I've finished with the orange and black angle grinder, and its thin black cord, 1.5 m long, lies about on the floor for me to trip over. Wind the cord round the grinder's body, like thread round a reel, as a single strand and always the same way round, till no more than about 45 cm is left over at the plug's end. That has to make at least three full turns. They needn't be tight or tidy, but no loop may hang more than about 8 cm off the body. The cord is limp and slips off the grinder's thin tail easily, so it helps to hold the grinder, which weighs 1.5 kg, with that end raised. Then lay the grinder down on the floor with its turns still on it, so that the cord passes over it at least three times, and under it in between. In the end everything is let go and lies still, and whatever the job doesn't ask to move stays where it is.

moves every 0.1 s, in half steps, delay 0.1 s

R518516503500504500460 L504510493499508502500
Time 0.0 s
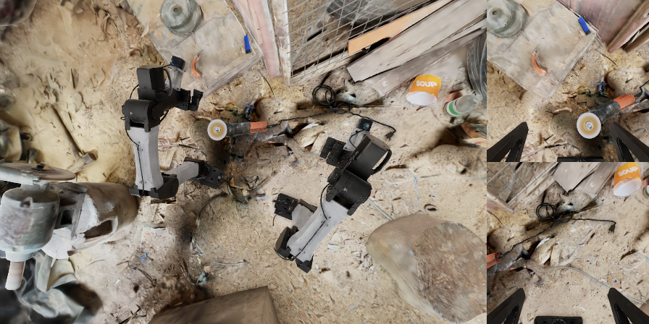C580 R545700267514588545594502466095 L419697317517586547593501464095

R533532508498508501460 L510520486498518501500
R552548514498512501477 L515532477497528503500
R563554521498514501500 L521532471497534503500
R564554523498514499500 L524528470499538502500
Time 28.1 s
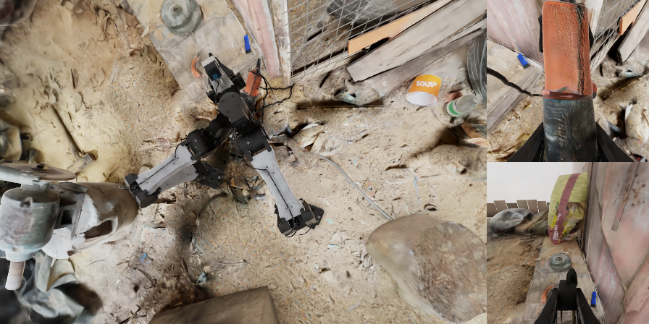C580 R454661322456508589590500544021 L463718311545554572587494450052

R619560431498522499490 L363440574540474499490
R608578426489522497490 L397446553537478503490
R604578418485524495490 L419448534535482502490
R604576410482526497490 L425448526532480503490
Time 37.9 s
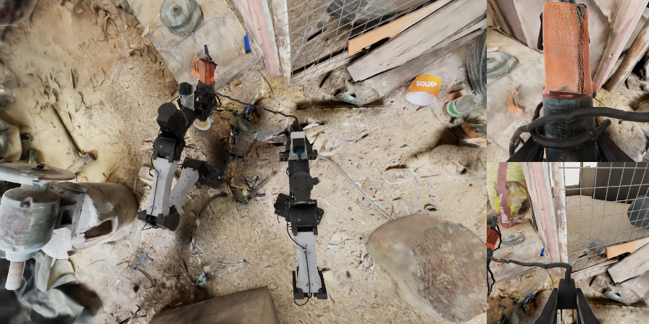C580 R509681279497518598600501503021 L429710319540544580591493458052

R618558427479556502490 L443478523516492509490
R619562431479558502490 L448474522516494509490
R619556429480560504490 L449472522516496509490
R618550427484560506490 L449472524516496509490
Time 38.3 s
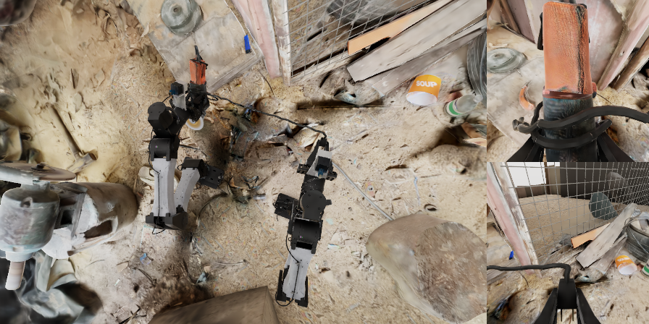C580 R529682268527519594596501472021 L422711319538545581592492461052

R614548428484556506490 L448472526516496509490
R609544428486554506490 L450470527514498508490
R602540432488548507490 L453468526514500510490
R596538439489544507490 L456470522512502510490
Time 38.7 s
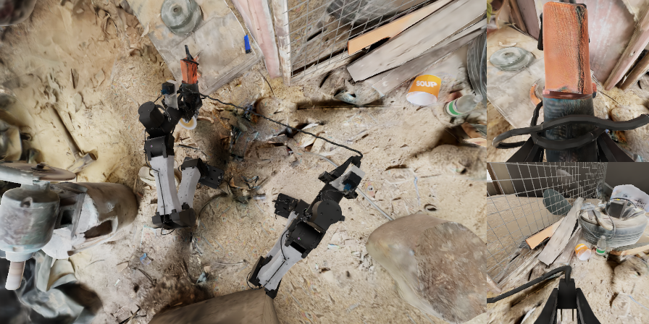C580 R551684255561521576578502437021 L414711320536545582593492463052

R598538444489544507490 L456474520512502510490
R585534459492536506490 L464478516510504507490
R574528468493530504490 L470484516508504507490
R544524484495516503490 L481488513507504506490
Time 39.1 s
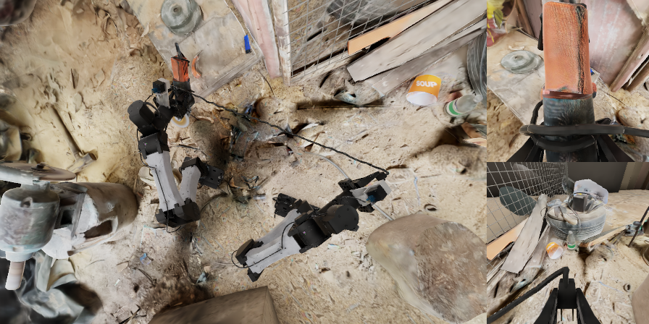C580 R566686244578524557558502419021 L407708322535543583593495464052

R523520492496508501490 L490490512507504506490
R509518498 L495490511505502506490
R504520499 L495490511505502504490
R504524499495502503490 L493490510505500504490
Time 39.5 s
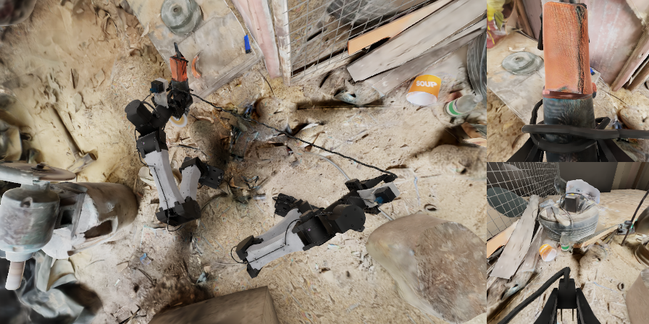C580 R570685243581524553554502416021 L406708322536543583593495462052

R502524499493502502490 L493492510505500504490
R502520499495502503490 L493492510505500504490
R501512498 L493490510505500504490
R501506498 L493490508505500504490
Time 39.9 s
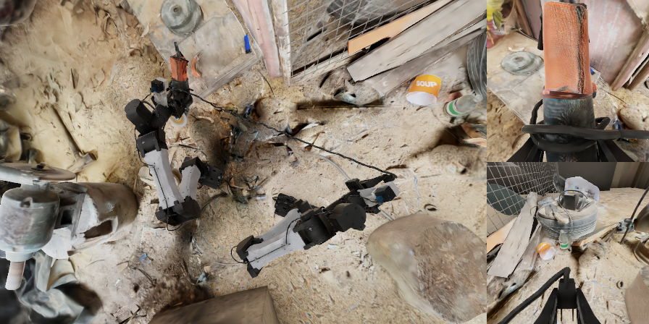C580 R571688243581525552554501416021 L406708322536543583592496462052

R499504498 L496490507505500504490
L499490504506500502490
L499492504
L499492504
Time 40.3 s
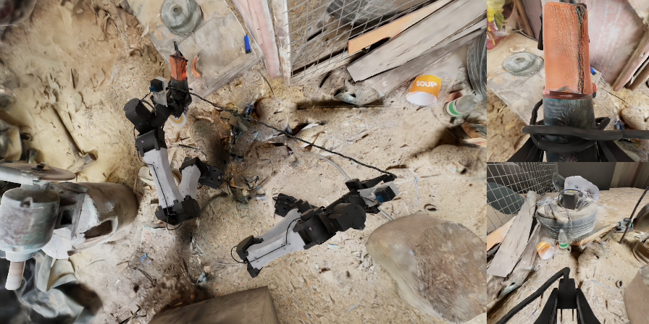C580 R571688243582526552553501415021 L406708323536544583592497462052

L499492504
L499492504
L499492504
L499492504
R480494513500488500490 L505494497
R457484525502478499490 L514494489
R422470545504462499490 L526496476506500502490
R394458562507448498490 L536498465506498502490
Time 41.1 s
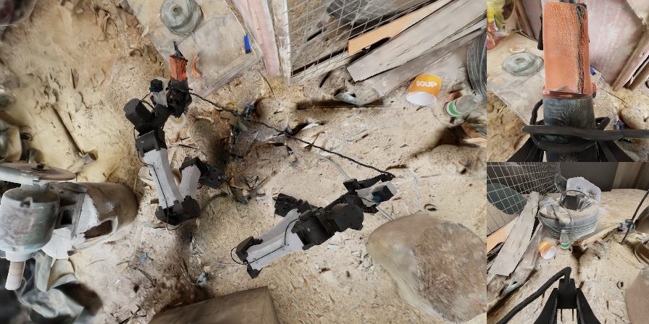C580 R568688244580525555557501418021 L406707322536543583592497462052

R379446568509440497490 L541508460
R376442565509440497490 L539524460501496498490
R375446563509442498490 L531538465494492498490
R378448559508444500490 L521544471492486498490
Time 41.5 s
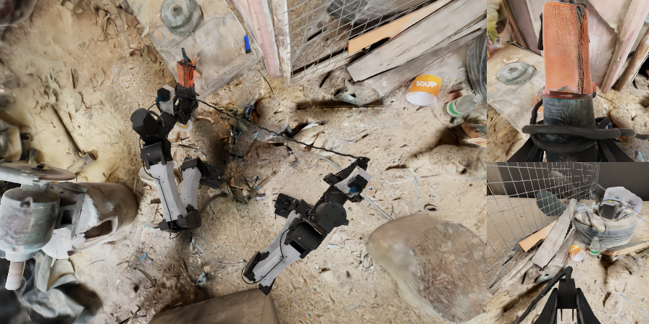C580 R549680256558520579581500441021 L416703315540537583590500456052

R386448554508448502490 L518540474494484500490
R394448554508452502490 L516534475498482501490
R395450558508452502490 L513526479499482502490
R392450562508450500490 L511522484501480502490
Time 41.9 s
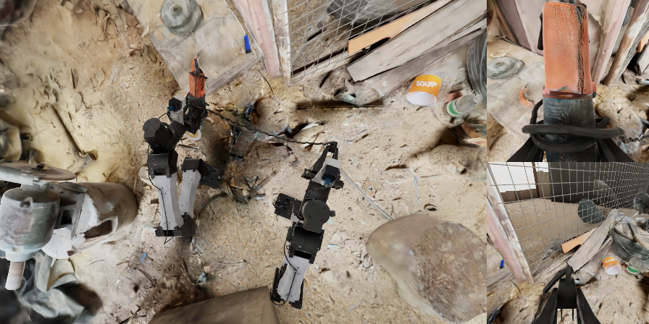C580 R528673266529516594596501471021 L424706307544539581589497454052

R392440562513450500490 L508520488503478503490
R387428562516448501490 L505520491503474503490
R384428580516450501490 L501516498505470504490
R380432595518452501490 L496512507506466502490
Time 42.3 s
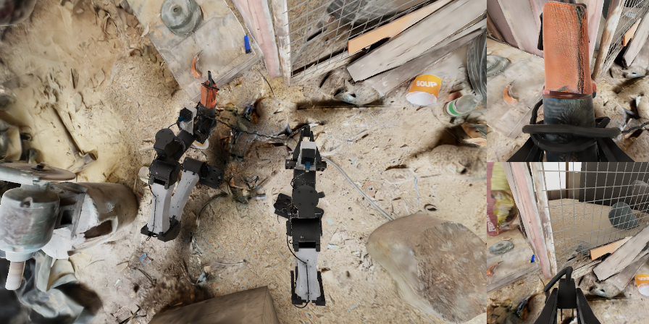C580 R512668276503516599600501496021 L432708298548541577585497448052

R383444618516460501490 L487506521510462503490
R391452628516468503490 L483500530512458502490
R396446632518474503490 L481494534515456500490
R398442630522478504490 L483490537516456501490
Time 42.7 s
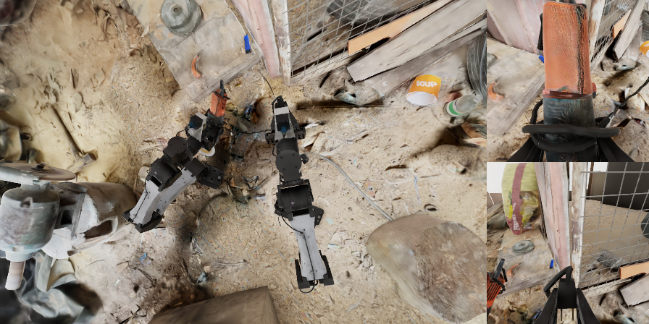C580 R497667294487516598599500513021 L438711292551544574583497444052

R400434625523478507490 L487488536517458499490
R402430625523478507490 L490488534517458499490
R400436626521478506490 L490484534517456499490
R394446625519476506490 L492482533520454497490
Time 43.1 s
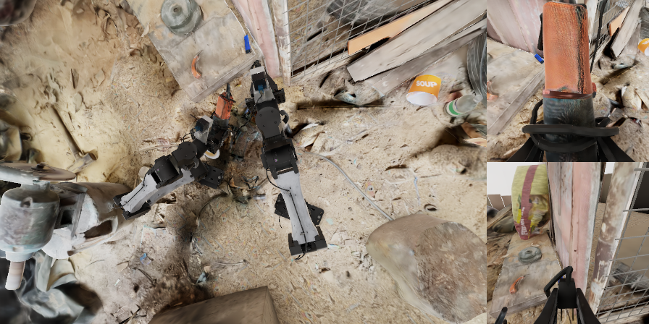C580 R480665321478513597598500522021 L443712289551546573583498444052

R373456604515472505490 L524478524520454497490
R354462584511468503490 L554472514522454496490
R345466535509466505490 L580462541525452493490
R349472496505464504490 L588450576529450488490
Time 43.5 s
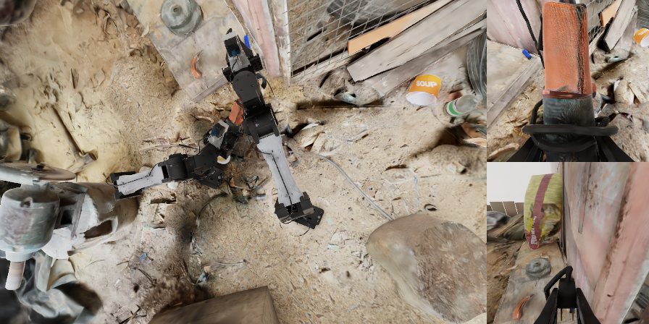C580 R462661340468507594595500532021 L456716284551552569580501441052

R386484447502468501490 L561438639533444481490
R415484420500472500490 L539426677537448480490
R496496409500486500490 L466420678539456480490
R566488397502498501490 L406422660538464486490
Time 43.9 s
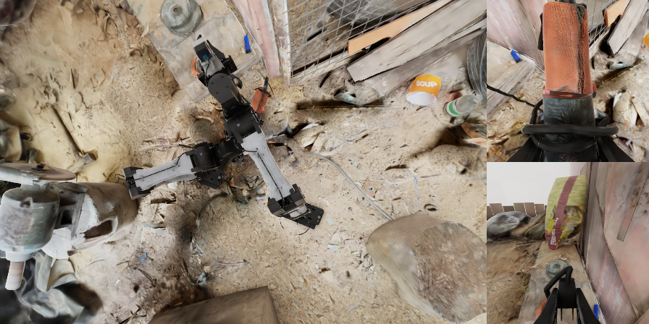C580 R444662335455508589589500545021 L471719298544553572586499449052

R618488400507510504490 L361428623536472492490
R639482412515516507490 L344442597532478497490
R632502416511518505490 L362458563529486500490
R618526419503518503490 L394470541524492503490
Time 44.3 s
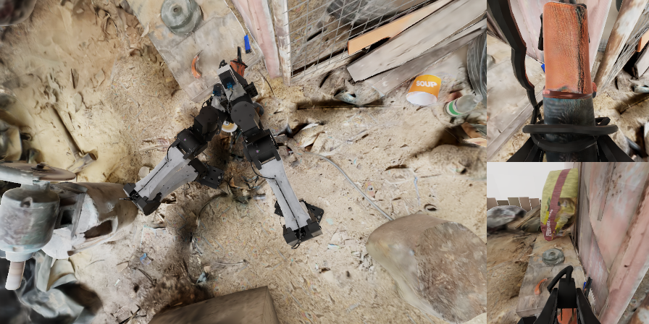C580 R462667319461511592592500539021 L452713318538547580591495459052

R604540410496518501490 L427476522522496504490
R602544403492520500490 L448478507518500503490
R604550397488522498490 L451476502518498503490
R606562398484522499490 L447472503520494502490
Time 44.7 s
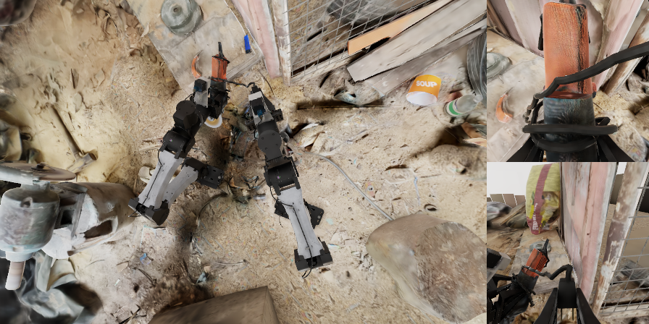C580 R481674304472513595596500528021 L440712320539546580591495458052

R608574399478524498490 L437472508520488504490
R605582400474524496490 L434472512520486504490
R608574403475530499490 L433476515519486506490
R612564404477536499490 L437478515519488506490
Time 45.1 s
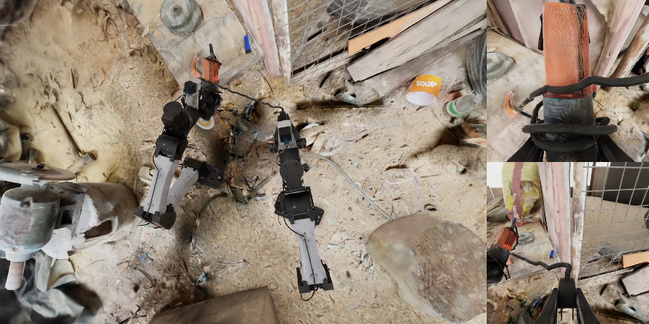C580 R500682287488519598599499512021 L433710319540545580590494458052

R614548411480544503490 L441478516519490506490
R615536417484548504490 L443476516519492506490
R597528433488542505490 L454476515519494506490
R583530447488536505490 L462476516519496506490
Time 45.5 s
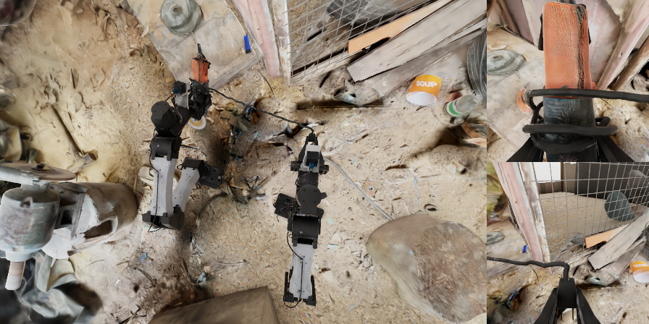C580 R521685271514521597599499486021 L424710320538545581592493460052

R545526470490518505490 L475478513519496506490
R515518486493506504490 L481478515517494507490
R495512496495496503490 L485480514517492507490
R494510498495496503490 L485480514517492507490
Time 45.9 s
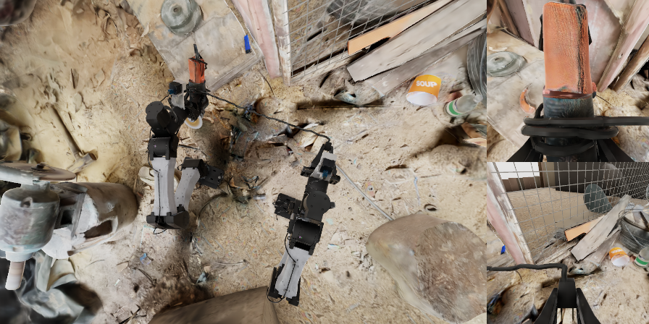C580 R530687266527524593596500472021 L422710320540543581591493459052

R494508498 L483482516517490507490
R492506500 L483482516517490507490
R494504500 L483482516515490507490
L485482516515490507490
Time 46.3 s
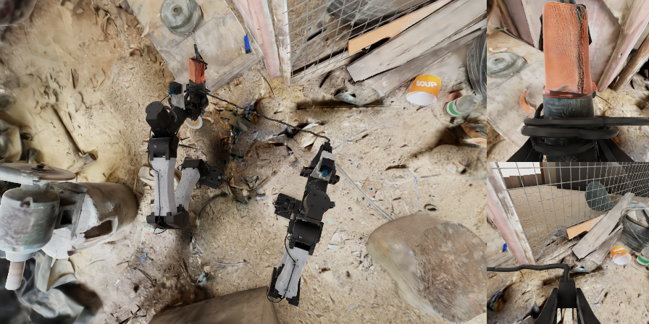C580 R529688266526526593596500473021 L422709320540543581591494459052

L487484517513492504490
L491484516513494504490
R500496500 L495480515514498502490
R502494501 L497472516516498501490
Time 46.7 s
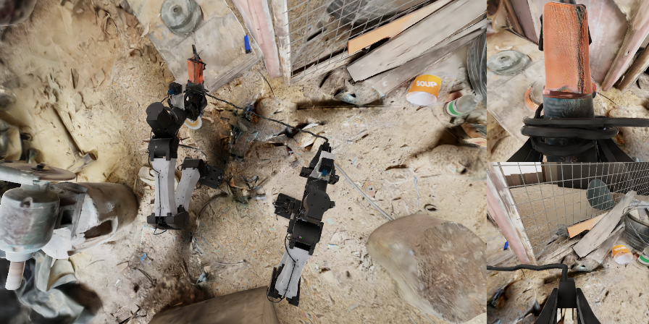C580 R529689266525527593597501474021 L420711320536544582592495461052

R502494499 L500466515516500501490
R502494501 L502464515519500499490
R502494501 L502462515519500499490
R502494501 L502464515519502499490
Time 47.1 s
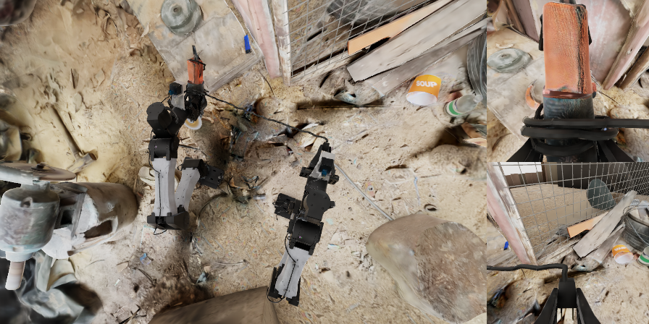C580 R528689266524527593597501474021 L420712320535545582593496462052

R502494501 L501464517519500499490
R500496500 L502464515516502501490
L502464515516502501490
L501464517517500499490
L501464517517502499490
L501462517519502499490
L501462517519502499490
R482478511504492499490 L510464501519502499490
R460456521509484498490 L517466484519502499490
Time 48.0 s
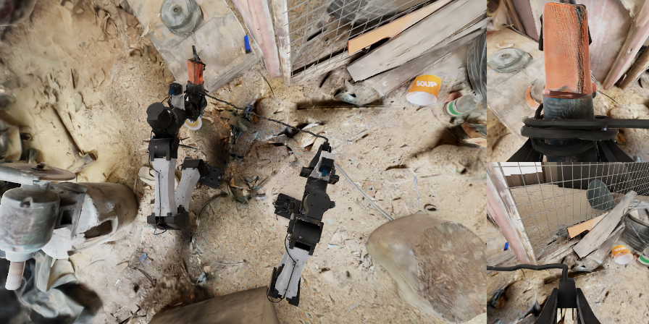C580 R528688266524526593597501475021 L420712320535545582593496462052

R428422539515470498490 L528472454518500501490
R406400549521460500490 L537478432517500499490
R397384559525456501490 L539490420511498497490
R394380562527454502490 L531500424507494498490
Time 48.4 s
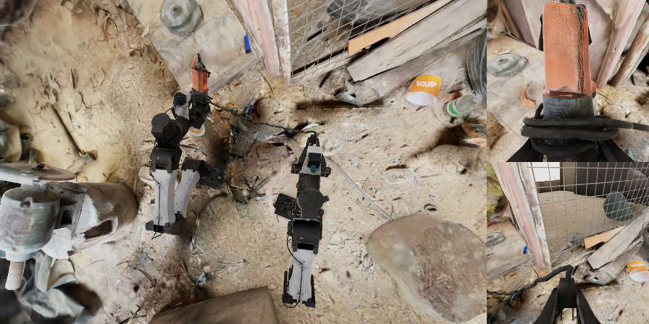C580 R517677272508521598600500492021 L426709310538541583591499458052

R394402583522460502490 L519504449505486497490
R392426601518466501490 L510504474504480499490
R392456622514472502490 L502498501505474497490
R400470633512478502490 L497488518509468498490
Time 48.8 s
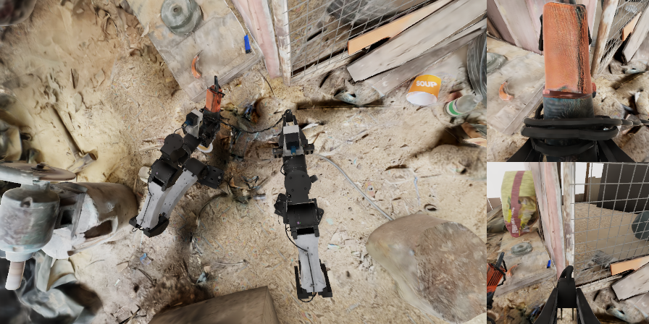C580 R500663287488513598599500512021 L435711295547543577586499448052

R408470633513482504490 L497480524514466496490
R409464631515482505490 L498474529516466494490
R406450624521480506490 L503470526517468493490
R404446626521480506490 L503468524515468492490
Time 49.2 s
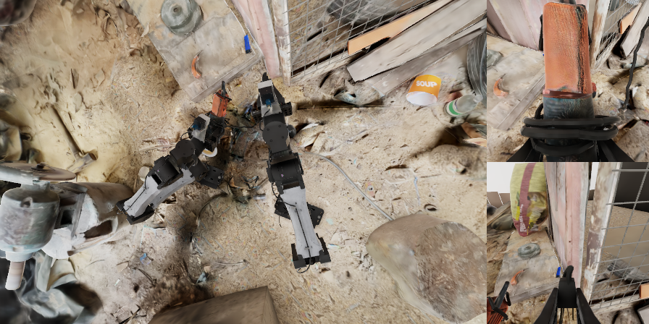C580 R485665312480515597598500521021 L439713292546546576586501448052

R394458623517478505490 L512468522515466492490
R385466620513474504490 L520466518517466491490
R363474588511470503490 L556460515517464491490
R346478560508466502490 L586452511520462487490
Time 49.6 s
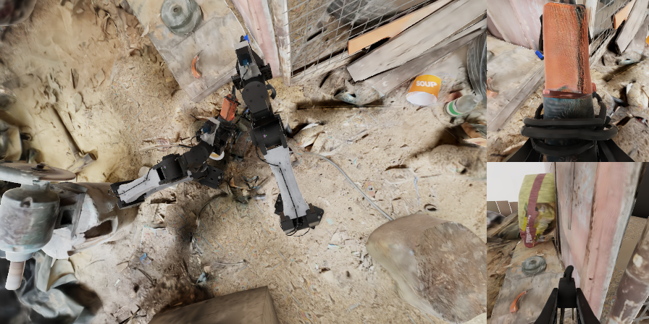C580 R470661335473509596596500527021 L447716288546548574584503446052

R354484498506464502490 L595440566522460484490
R373486450502466501490 L590434619526458476490
R439496411501474498490 L529426669528456475490
R492496393501482498490 L484420685533462481490
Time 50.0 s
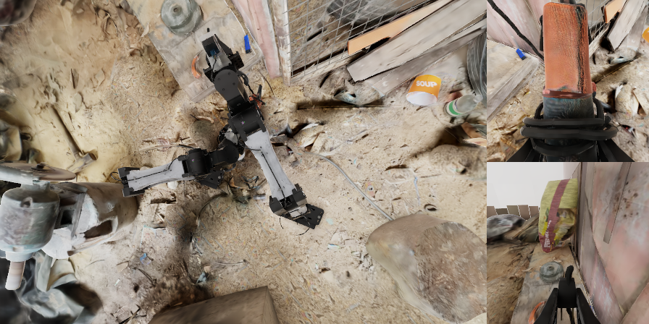C580 R449660338459506591591501541021 L465720293543552574586502448052

R564504390502496501490 L429418654532476484490
R608498397508508502490 L397420622529486488490
R626518406508514502490 L392426582528494490490
R624540414504514501490 L395434556528500492490
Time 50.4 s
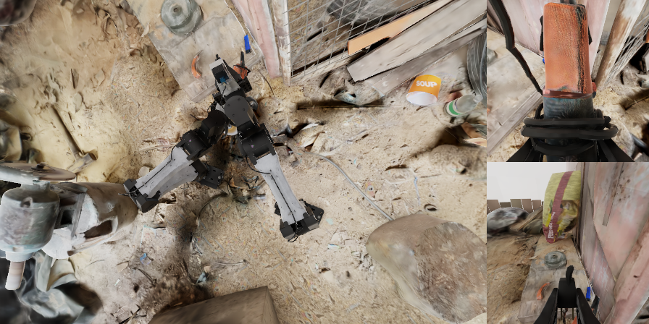C580 R455664323458510590591501542021 L456718314534550580592500461052

R602568410494512498490 L427442528525504493490
R587580403487510496490 L455454512522508496490
R578586394481508494490 L473458500520508497490
R581596391475508493490 L476460495518508497490
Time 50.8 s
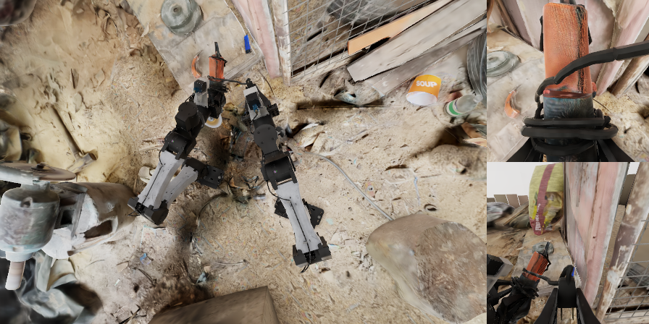C580 R477674307469513594595500531021 L438713321532546583593499464052

R570596406475508493490 L473460498518504497490
R556594423475506493490 L469458505520498497490
R526572456479500494490 L478460512520496497490
R507556477482496497490 L488460513520496497490
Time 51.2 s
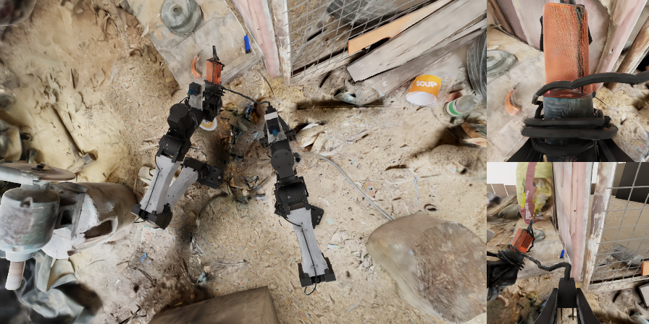C580 R489684292476521595597500524021 L435712319536547581592497460052

R497536491488494498490 L495460515520496497490
R496530493492496498490 L493460517521496498490
R496526493492496498490 L492456519521494498490
R496526493494496498490 L492456519522494496490
